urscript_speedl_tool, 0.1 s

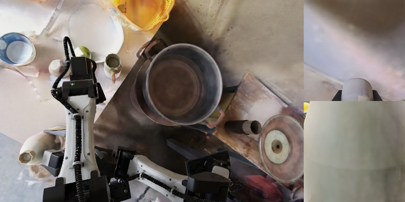R -180 564 -115, -97 10 23, 23 0 97, 82. L -69 690 31, 0 100 -2, 93 0 38, 32. Camera 714, 24 97 3, 97 -24 0

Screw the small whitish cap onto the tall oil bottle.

speedl(in_tool([0.017, 0.050, -0.149, -0.13, -0.09, 0.01]), a=5) # right
rq_move(143) # right
speedl(in_tool([-0.013, 0.041, -0.147, 0.00, 0.00, 0.00]), a=5) # left
rq_move(255) # left
